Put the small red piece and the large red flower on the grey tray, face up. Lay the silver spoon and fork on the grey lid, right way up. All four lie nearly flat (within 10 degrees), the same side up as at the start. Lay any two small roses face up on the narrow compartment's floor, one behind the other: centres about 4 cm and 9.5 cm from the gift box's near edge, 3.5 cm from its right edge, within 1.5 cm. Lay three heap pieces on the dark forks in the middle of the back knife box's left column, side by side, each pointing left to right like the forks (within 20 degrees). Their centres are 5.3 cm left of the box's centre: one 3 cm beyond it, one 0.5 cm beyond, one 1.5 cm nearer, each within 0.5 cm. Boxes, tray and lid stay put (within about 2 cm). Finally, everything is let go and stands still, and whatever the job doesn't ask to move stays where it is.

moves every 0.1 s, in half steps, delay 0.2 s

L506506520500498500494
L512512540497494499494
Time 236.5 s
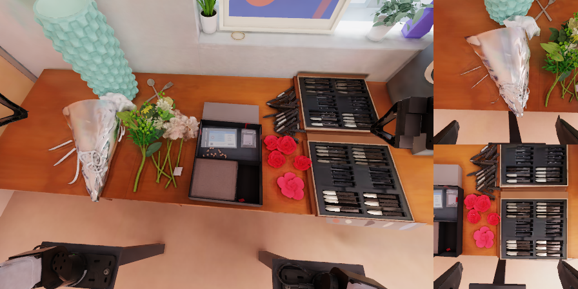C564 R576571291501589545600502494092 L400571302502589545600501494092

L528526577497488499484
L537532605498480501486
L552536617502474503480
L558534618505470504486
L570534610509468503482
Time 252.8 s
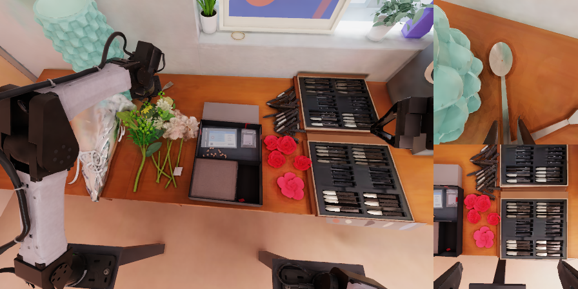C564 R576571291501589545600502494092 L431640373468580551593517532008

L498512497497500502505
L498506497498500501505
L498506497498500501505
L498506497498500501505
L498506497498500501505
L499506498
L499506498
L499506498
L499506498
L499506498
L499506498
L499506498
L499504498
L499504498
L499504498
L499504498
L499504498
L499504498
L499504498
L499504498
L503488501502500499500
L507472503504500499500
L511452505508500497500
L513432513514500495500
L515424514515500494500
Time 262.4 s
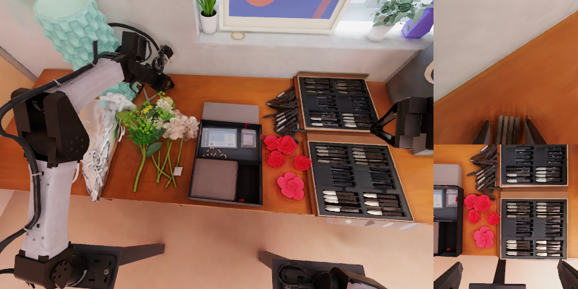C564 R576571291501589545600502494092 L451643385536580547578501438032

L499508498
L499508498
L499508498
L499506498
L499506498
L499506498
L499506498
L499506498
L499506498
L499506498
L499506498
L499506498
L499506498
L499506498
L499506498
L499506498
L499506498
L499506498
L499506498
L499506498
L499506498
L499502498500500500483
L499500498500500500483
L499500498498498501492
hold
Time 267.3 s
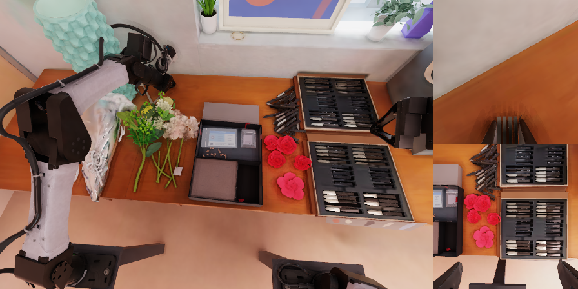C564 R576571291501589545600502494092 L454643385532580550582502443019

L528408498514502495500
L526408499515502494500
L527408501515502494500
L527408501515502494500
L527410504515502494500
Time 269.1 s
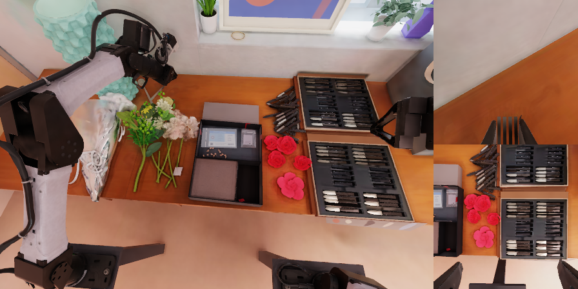C564 R576571291501589545600502494092 L458631384535577553582503442019

L499506503
L499508503
L499508503
L498508501
L498510501
L500512500
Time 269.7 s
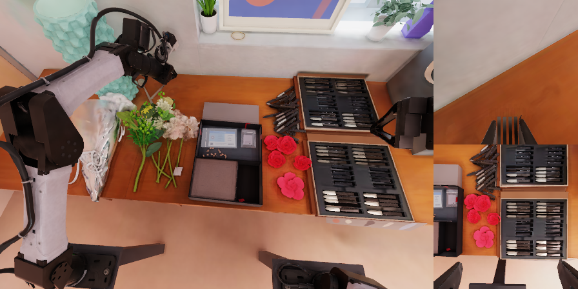C564 R576571291501589545600502494092 L458630384535576554582503442019

L500510500
L499506498
L500500500
hold
hold
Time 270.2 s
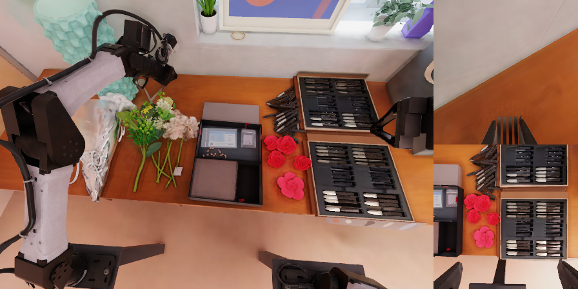C564 R576571291501589545600502494092 L458631384535577554582503442019

L504480495504504499500
L509460492507508500500
L527436465507526503500
L547410437506542506500
L574388416511558505500
L598372409516566502500
L619394408516568499500
L632422413515564497500
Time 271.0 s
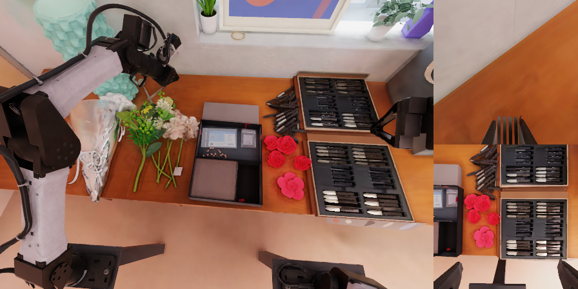C564 R576571291501589545600502494092 L465623375541579545569506427019

L643450422513558494500
L648462429512552492500
L648480429512548492500
L644508427506544494500
L638534421501542497500
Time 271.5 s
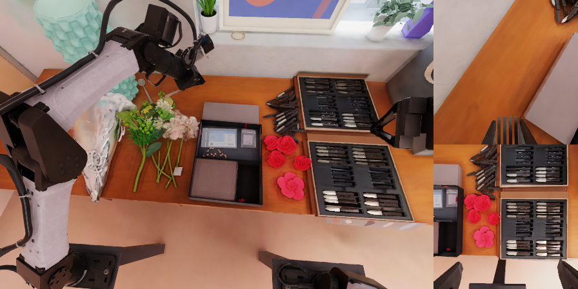C564 R576571291501589545600502494092 L492614360556576534540511409019

L630538421501540497500
L607540430499534498500
L585542440498530497500
L551540461496520498500
L526536478497514499500
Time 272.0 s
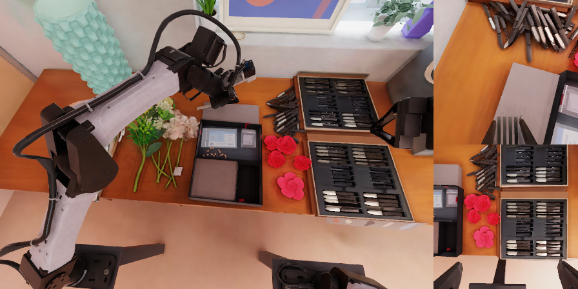C564 R576571291501589545600502494092 L516623346561576520519510402019

L514518488499510498500
L509504492499508498500
L508500494499508496500
L507498493499506496500
L506498491499506498500
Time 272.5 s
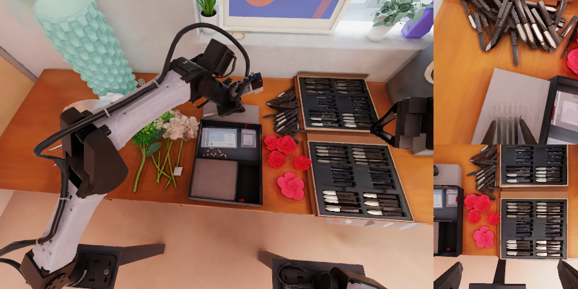C564 R576571291501589545600502494092 L519628344561577517517509402019

L506500491499506498500
L506500491499506498500
L504500492
L504500495
hold
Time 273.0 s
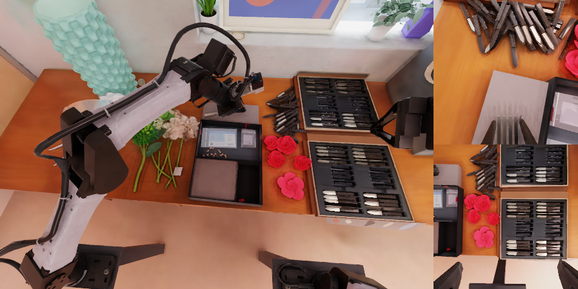C564 R576571291501589545600502494092 L519628344562576516515509401019

hold
hold
hold
hold
hold
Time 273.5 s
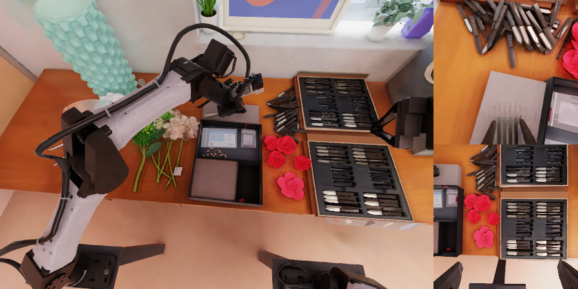C564 R576571291501589545600502494092 L520628343563576515514508401019

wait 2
L498512501
L497524502497500502500
L494534502495498503500
L494540502493498504500
L494528502
L495514503
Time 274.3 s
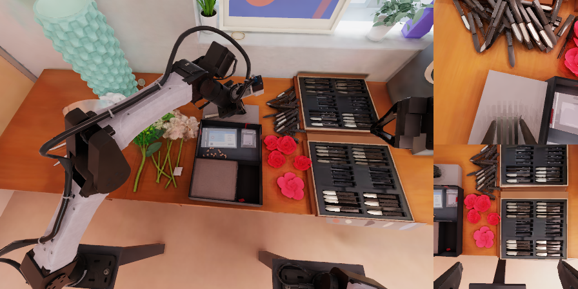C564 R576571291501589545600502494092 L520631343562577514514507401019

L495502503
L496498505
L496498505502498499514
L496498505500498500509
L495498503
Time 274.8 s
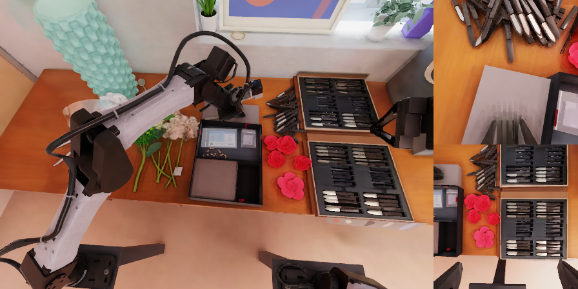C564 R576571291501589545600502494092 L519633343561578513514506401025

L495498503
L497498502
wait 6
L501476502505500497500
L502454503508500494500
L493434512509494492500
L486414519510488490500
L460418541506470494508
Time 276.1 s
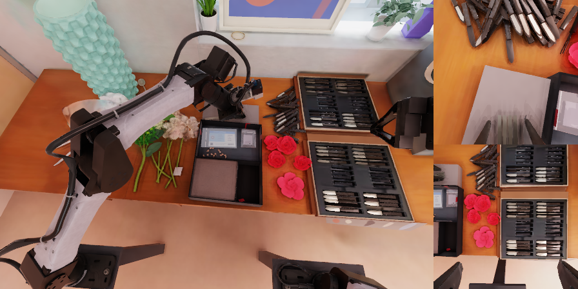C564 R576571291501589545600502494092 L519633343561578513514506401029

L433438562498452497508
L401464582490434500511
L380482591485422503508
L374484588486416500511
L374478581487416499508
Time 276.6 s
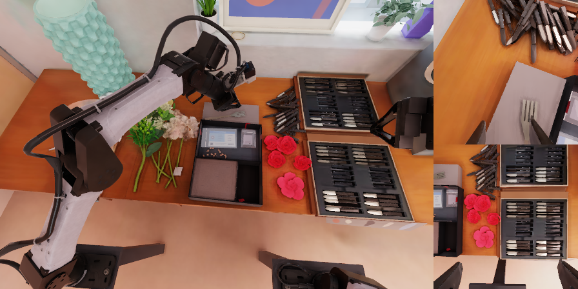C564 R576571291501589545600502494092 L507626355555579528543502410045

L372472575489414498511
L370468571492414496508
L362470564492412496510
L361474558494410494507
L359478549496408493507
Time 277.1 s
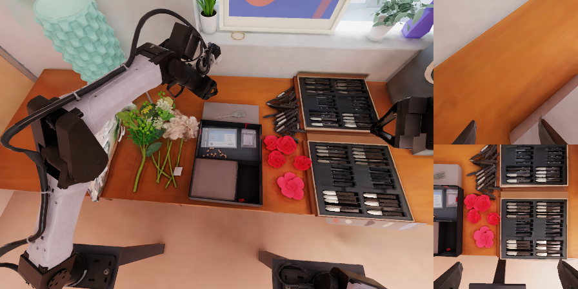C564 R576571291501589545600502494092 L487627367538582542578496438061

L358484540494406494500
L359488530497404495500
L358494521496404498500
L357498510497404499500
L358500504500404500500
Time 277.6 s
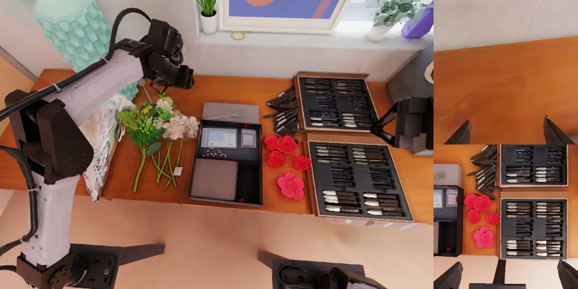C564 R576571291501589545600502494092 L464629374513585550599492488068

L371512495501420504500
L385518491502436506500
L413516489500458507500
L435508493502472506500
L457490500506482506500
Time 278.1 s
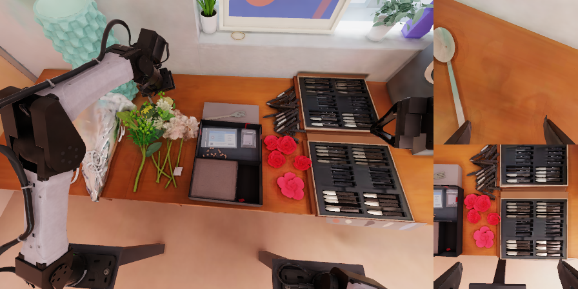C564 R576571291501589545600502494092 L444638372490589545595495531068

L468484500506488506500
L472480502508490504500
L475478502508492504500
L474476501505492504500
L475474502507492503500
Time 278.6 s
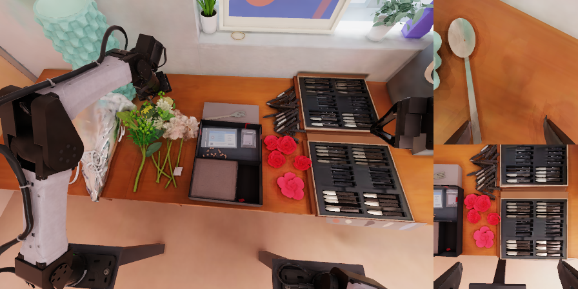C564 R576571291501589545600502494092 L441640372487589544593496535068

L479474505507494503500
L485482503504496502500
L491494501
hold
L501504497
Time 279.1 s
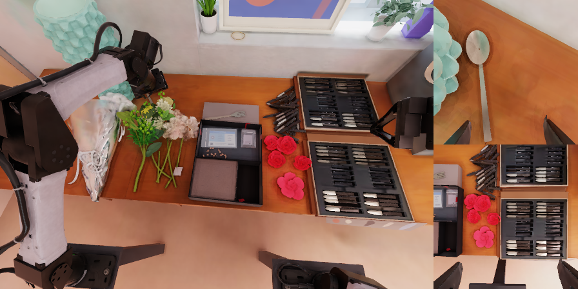C564 R576571291501589545600502494092 L438636372484587547592496538068

L502504499
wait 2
L501518497497500502500
L499536496494500502500
L498546494492500503500
L499558491488500503500
L499556491488500503500
L499554491489500502500
L500548493491500504500
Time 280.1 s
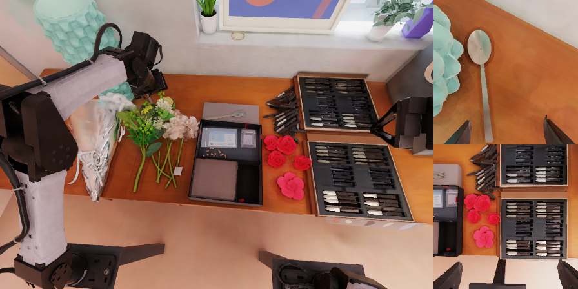C564 R576571291501589545600502494092 L438638372484587546592497538068

L500546493491500504500
L500546493492500503500
L500546493492500503500
L500540493492500503500
L501526494494500502500
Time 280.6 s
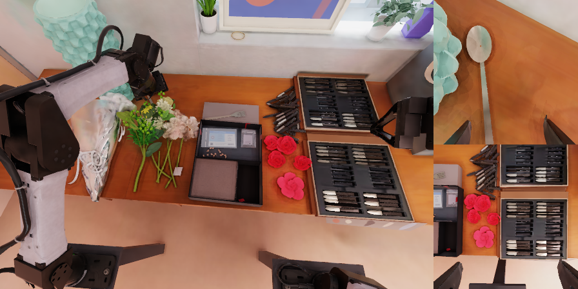C564 R576571291501589545600502494092 L438641371483588544592498539068

L502512499
L502504499
L502504499
L502504499
L502504499
L502504499
L502504499
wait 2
L502504499500502500460
L502504499500502500460
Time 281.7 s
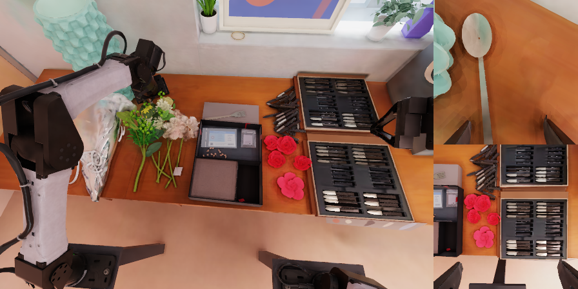C564 R576571291501589545600502494092 L438643371483589543592499539068

L502504499497502499467
L502504496497502499484
L503502498499502498493
L503502498
L502504496
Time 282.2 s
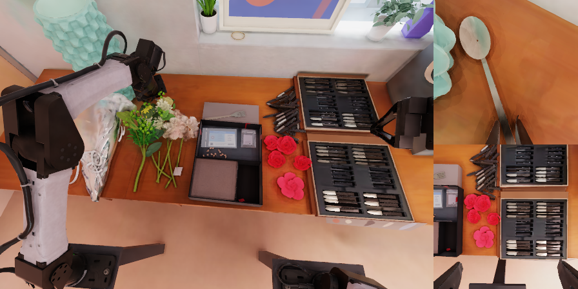C564 R576571291501589545600502494092 L437643371482588543592500539014

L503504498
L502504496
L501504497
L501504497
L501502497
L501502497
L501504497
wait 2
L501502497500502500487
L501500497500502500487
L499502496497502499492
L499502496497500499492
L499500496497500499492
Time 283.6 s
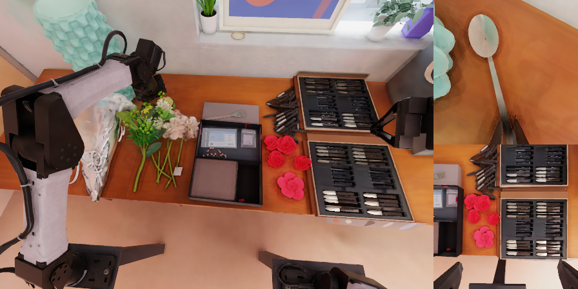C564 R576571291501589545600502494092 L438643372482588544592499539009

L499500496
L499500496
hold
L505488504502508499492
L510478508503516498492
L513468513504522499492
L518456517508526497492
L520450518509526496492
L521442520511524495492
L515444519513518494492
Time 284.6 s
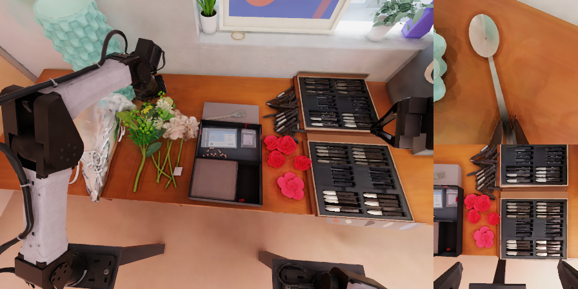C564 R576571291501589545600502494092 L439643372486589544596501530008

L512444518513512494492
L510444518513508494493
L507444517514504495493
L504444517514504495493
L504444517514502495493
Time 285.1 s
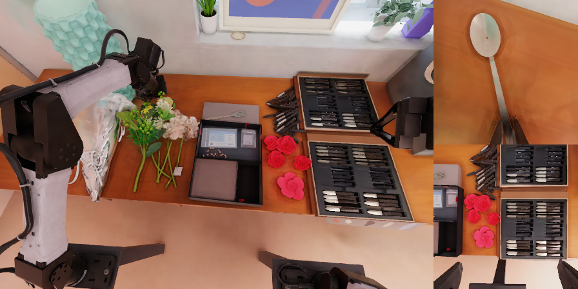C564 R576571291501589545600502494092 L440643372489589544597500523008

L501446516512500497493
L498450516513498498493
L496460515510498500493
L494474509508498502493
L494490506
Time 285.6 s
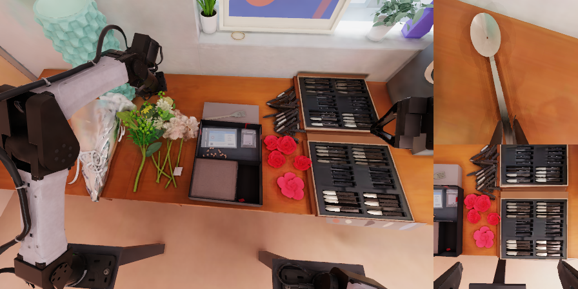C564 R576571291501589545600502494092 L442637374494587548598496521008

L493496504
L491500501
L493500500
L496502501
hold
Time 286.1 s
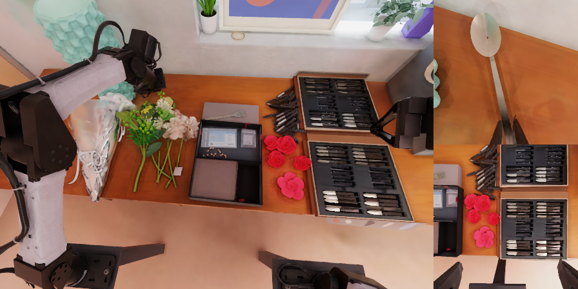C564 R576571291501589545600502494092 L441636374493587549598496521008

hold
hold
hold
L508480490497506502493
L515456483497510502493
L531416471496528505493
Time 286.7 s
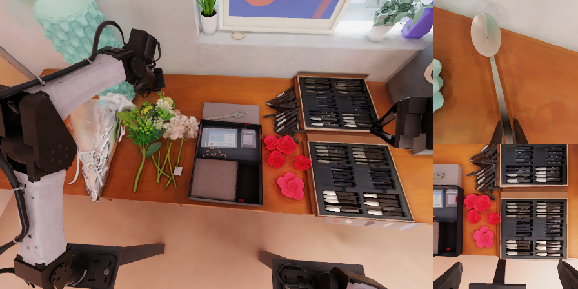C564 R576571291501589545600502494092 L441636374492587549598497522008

L551378472502546506493
L582376478507572507493
L611396483510592508493
L630430475508606512493
L635456467506614515493
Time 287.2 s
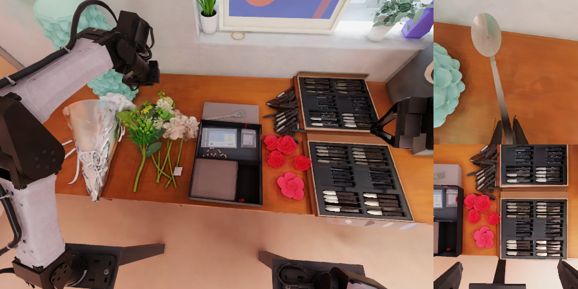C564 R576571291501589545600502494092 L445618369498587550600505496008

L634466462510614518493
L637464463513614515493
L645472460516612513493
L651482456515610512493
L653512447513606513493
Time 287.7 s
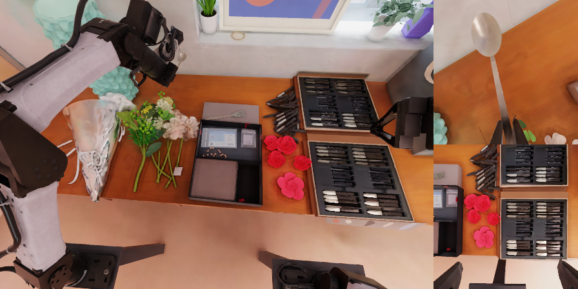C564 R576571291501589545600502494092 L466612364520586548575518436008

L654536446511602512493
L650568440506598513493
L645582436505596514493
L626588436501584512493
L609588440498572508493
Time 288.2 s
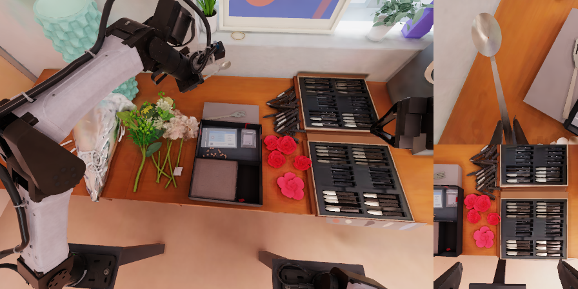C564 R576571291501589545600502494092 L491613355539584538524531408008

L576584456492550506493
L550580466488534503493
L535560476488520501493
L530542480489514498493
L528532481491512497493
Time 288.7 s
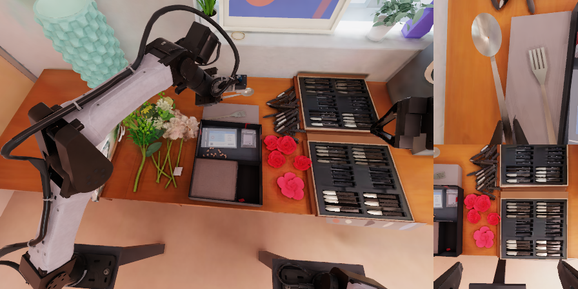C564 R576571291501589545600502494092 L501624350543586527496532405008

L528532481491510497493
L527534479491508497493
L527534479488508496493
L524532482491508497493
L519524485492506498493
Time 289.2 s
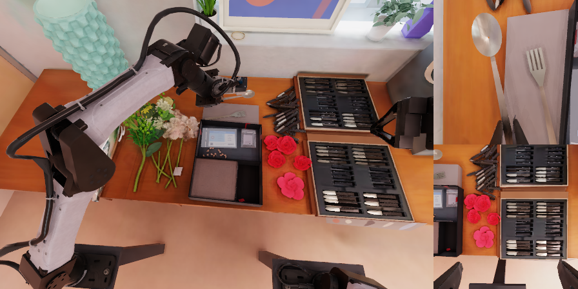C564 R576571291501589545600502494092 L503625349544586526494531405008

L510508490
L503498498
L498494501
L498496501
L497496502
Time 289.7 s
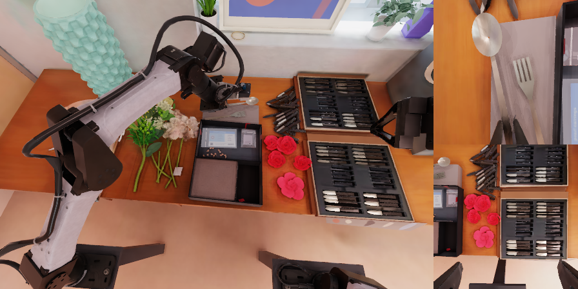C564 R576571291501589545600502494092 L505628347545587521491527404008

L497496502
L497496502
L498496501
L498496501
L498496504
L498496501
L499496503
L498500501
hold
L497514499
L497526499498498504493
L494538494494498506493
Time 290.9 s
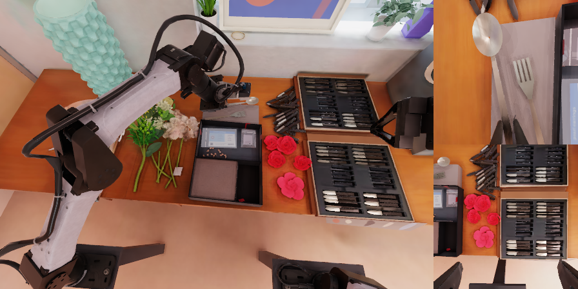C564 R576571291501589545600502494092 L505627347546586521492528404008

L491542494493498507493
L491542494493498507493
L491540494493498507493
L493538493493498507493
L493536493494498506493
